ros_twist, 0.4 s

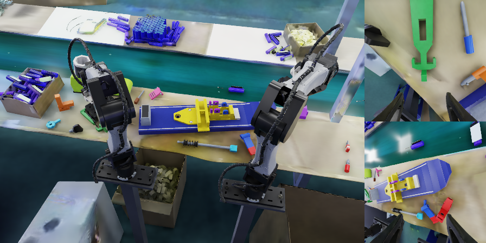R 281 -268 189, 41 43 -81, -2 -88 -48, 64. L 171 350 70, 5 10 -99, 81 -58 -1, 63. Camera -579 -89 970, 66 12 -74, 19 -98 0

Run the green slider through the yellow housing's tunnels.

right_twist: {linear: {x: 0.000, y: 0.000, z: 0.000}, angular: {x: 0.00, y: 0.00, z: 0.00}}
right_gripper: {position: 0.064}
left_twist: {linear: {x: 0.000, y: 0.001, z: 0.000}, angular: {x: 0.00, y: 0.00, z: -0.01}}
left_gripper: {position: 0.063}
